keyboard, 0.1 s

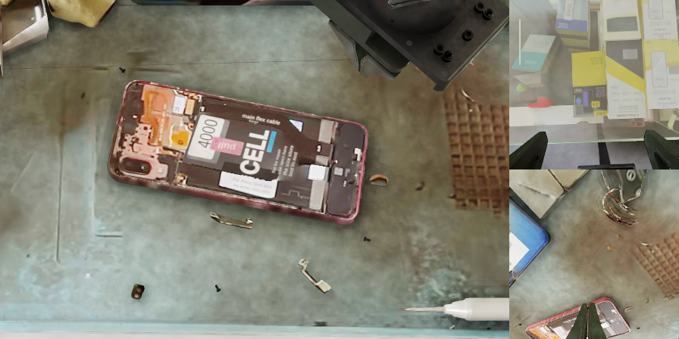R 158 650 408, -4 100 8, 76 9 -65, 3. L -369 396 247, -2 88 47, 100 -1 5, 92. Camera 700, 12 89 45, 99 -13 0

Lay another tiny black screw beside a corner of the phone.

R> d1 f4 s3 k1 x3
